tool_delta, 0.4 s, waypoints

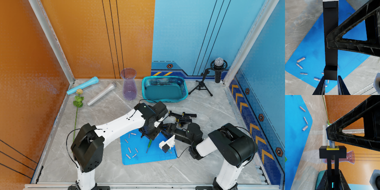R 94 790 429, -89 10 44, -7 -99 8, 16. L 42 782 382, 10 99 12, 75 0 -66, 21. Camera 900, 0 77 64, 100 -1 0

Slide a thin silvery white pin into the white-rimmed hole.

R440499470500480501484 L489500496499503500501
